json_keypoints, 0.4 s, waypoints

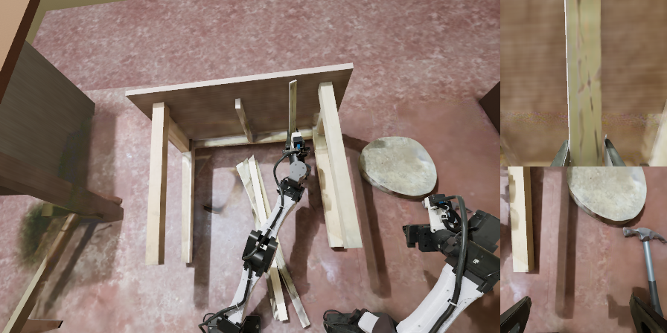R 272 -391 312, 49 -1 -87, 0 -100 1, 92. L 669 -60 241, 99 3 15, 4 -100 -3, 28. Camera 142 -3 1150, 40 11 -91, -3 -99 -14
{"right": {"points": [213.6, -389.5, 417.3, 272.1, -335.3, 311.6, 271.6, -447.1, 313.1]}, "left": {"points": [550.2, -64.4, 222.6, 669.7, -84.0, 240.2, 667.8, -36.5, 241.4]}}

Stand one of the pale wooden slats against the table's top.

{"right": {"points": [213.6, -389.5, 417.4, 272.1, -335.3, 311.7, 271.6, -447.1, 313.2]}, "left": {"points": [558.5, -61.1, 201.3, 677.6, -69.7, 216.9, 677.2, -49.6, 218.0]}}
